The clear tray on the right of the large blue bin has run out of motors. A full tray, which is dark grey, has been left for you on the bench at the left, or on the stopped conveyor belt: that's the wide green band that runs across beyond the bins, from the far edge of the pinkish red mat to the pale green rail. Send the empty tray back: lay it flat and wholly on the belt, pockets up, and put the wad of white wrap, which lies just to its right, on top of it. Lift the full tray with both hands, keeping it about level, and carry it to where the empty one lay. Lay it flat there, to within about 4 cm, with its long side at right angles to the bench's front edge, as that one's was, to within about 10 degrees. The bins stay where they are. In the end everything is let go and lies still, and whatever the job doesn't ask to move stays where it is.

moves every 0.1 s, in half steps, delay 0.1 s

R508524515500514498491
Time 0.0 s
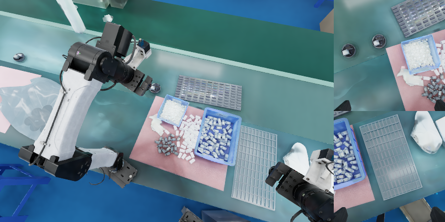C566 R587629255527590535581499441093 L478626340527588538579502439095

R518548533501526496491
R520548535503530496495
R529542540507538491500
R541540544510546487500
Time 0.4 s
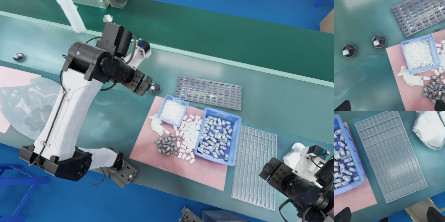C566 R588639260530591529573498432086 L478626340527588538579502439095

R535538539508542489500
R539542541508544489500
R543548544508548489500
R537544539507542491500
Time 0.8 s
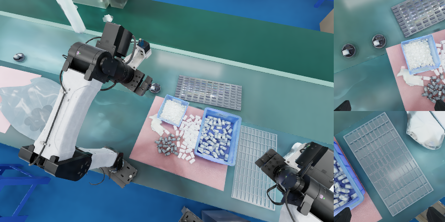C566 R591648267538590523560496420086 L478626340527588538579502439095

R539548541505544491500
R541548544508548489500
R535542539506542489500
R535550539506544489500
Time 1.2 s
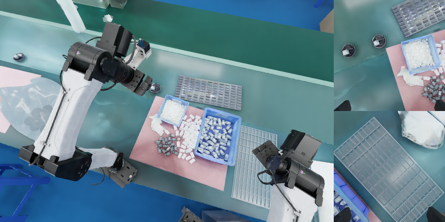C566 R595656273543589517546495411086 L478626340527588538579502439095

R537552539506548487500
R534544533506542489500
R534552535504544488500
R536552535506546489500
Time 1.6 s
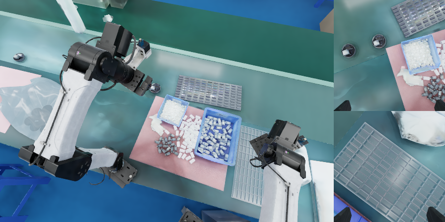C566 R599667279548587508526494404086 L478626340527588538579502439095

R532544532504542488500
R533542541506542487500
R538536545508546485500
R535526541508540485500
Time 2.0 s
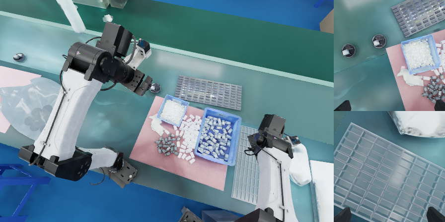C566 R602677285551586498508494400086 L478626340527588538579502439095

R533536539506542487500
R530536532504542486500
R530534532504540486500
R520522517499530490500
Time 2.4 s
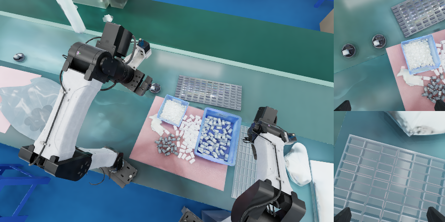C566 R606685292553585492490497401086 L478626340527588538579502439095

R515516508497526492500
R515510508497522492500
R515512508497520492500
R510518503493518493500
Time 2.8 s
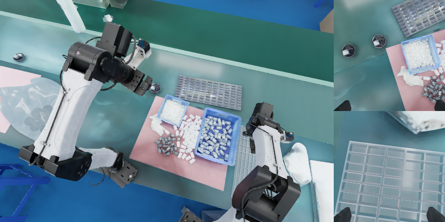C566 R609688295553584489480500402086 L478626340527588538579502439095

R508516499493516495500
R508510501493514493500
R508508499493512493500
R508508499493512493500
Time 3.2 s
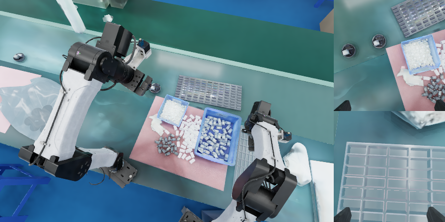C566 R609690297553584486474501403086 L478626340527588538579502439095

R508508499491512495500
R505506495491508495500
R503502490491506495500
R500498486490504497500
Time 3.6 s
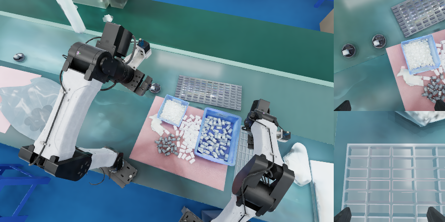C566 R610692298553583485471501404086 L478626340527588538579502439095

R502498486490502497500
R502498488490502497500
R502498488490502497500
R501498490490502497500
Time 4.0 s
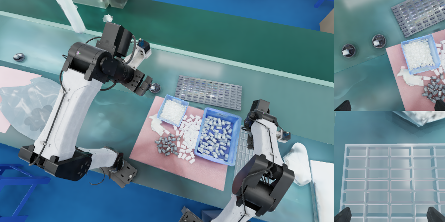C566 R610692297554583483470499405086 L478626340527588538579502439095

R501498494494500497500
hold
hold
hold
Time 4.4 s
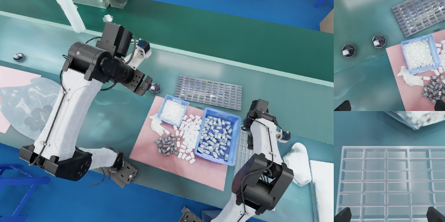C566 R610692297554582481470498405086 L478626340527588538579502439095

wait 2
R500512502
R499522506
R499532508
R499538508
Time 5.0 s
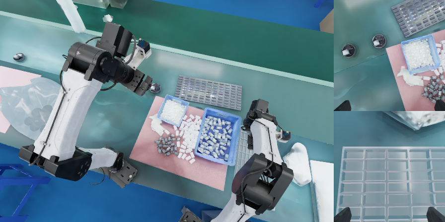C566 R610692297555582481470498405086 L478626340527588538579502439095

R497534506
R497530504
R498528502
R498530502
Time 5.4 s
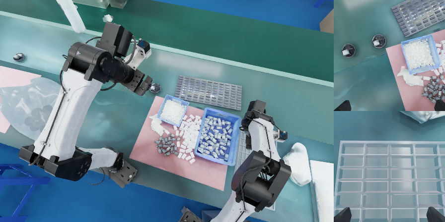C566 R610696298555582481470498405086 L478626340527588538579502439095

R498528500
R498528498
R498530498
R498528498
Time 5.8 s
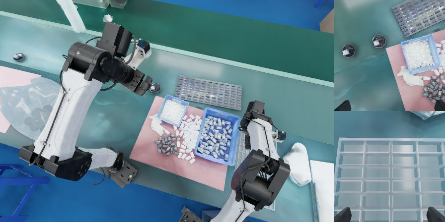C566 R610697298556581481470498405086 L478626340527588538579502439095

R499528496
R497528496
R497528496
R497528496
R497528496
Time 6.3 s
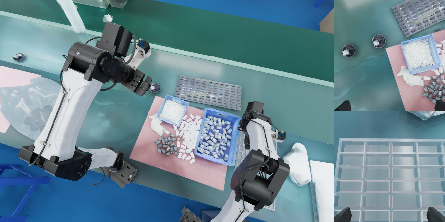C566 R610697298557580481470498405086 L478626340527588538579502439095

R494528497
R494528497499500506500
R494528497499500508500
R494526497499500508500
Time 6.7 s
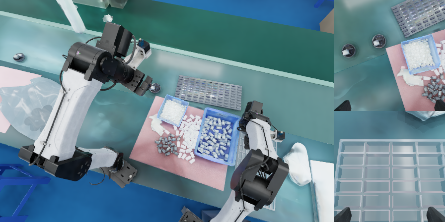C566 R610697298557580481470499405086 L478626340527588538579502439095

R494526497499500508500
R494526497499500508500
R494526497499500508500
R494526497499500508500
R494526499499500508500
R494526497499500508500
R494526497499500508500
R494526497499500508494
R494526497499500508494
R493526495497500508488
R493524495497500508488
R493524493497500508488
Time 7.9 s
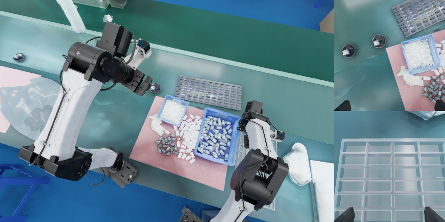C566 R610697299558579481470500405074 L478626340527588538579502439095

R495524493497500508488
R495524493497498508488
R495524493497498508488
R495524493497498508494
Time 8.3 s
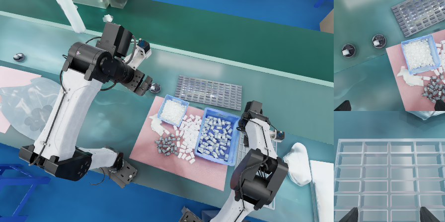C566 R610697299558579481469500405069 L478626340527588538579502439095

R495524493497498510494
R495524493497498510494
R495524493497498510504
R495524493497498508500
R495524493497498508500
R495524493497498510500
R495524493497498510500
R495524493497498510500
R495524493497498508500
R495524493497498510500
R495524493497498510500
R495524493497498510500
R495524493497498510500
R495524493497498510500
R495504493497498510500
R495484493497498510500
R499448496497498508500
R504414499499498508500
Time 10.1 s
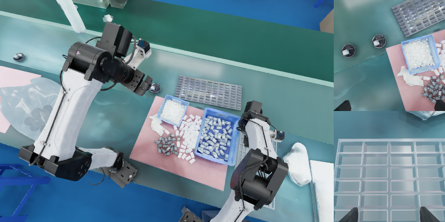C566 R610697299556581481469499405069 L478626340527588538579502439095

R508382501497498506500
R516354502
R530360516496482497500
R539384525494466497500
